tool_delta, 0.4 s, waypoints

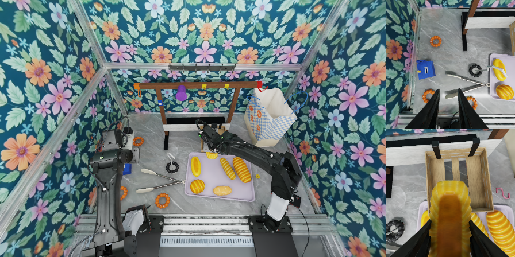R 112 747 481, 1 83 55, 100 2 -4, 58. L -266 644 367, 0 83 56, 100 0 0, 31. Camera 901, 1 78 63, 100 -1 0

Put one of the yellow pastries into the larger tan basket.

R555487529503499492497 L500500501501501499499
